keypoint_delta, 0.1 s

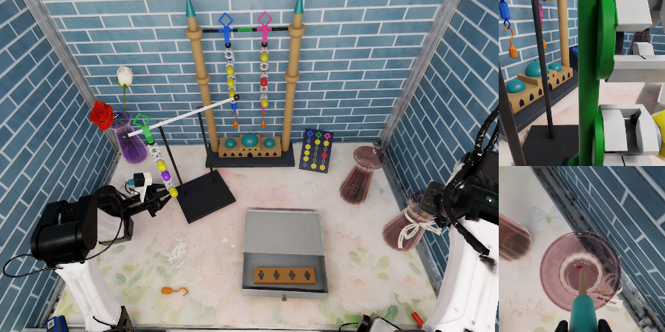R 435 554 343, 35 77 53, 84 0 -55, 20. L -276 704 507, 88 1 47, 47 0 -88, 20. Camera 847, -2 76 65, 100 3 0

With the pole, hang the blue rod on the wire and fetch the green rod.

R501503499476498518527498485 L500500500496500508504500492
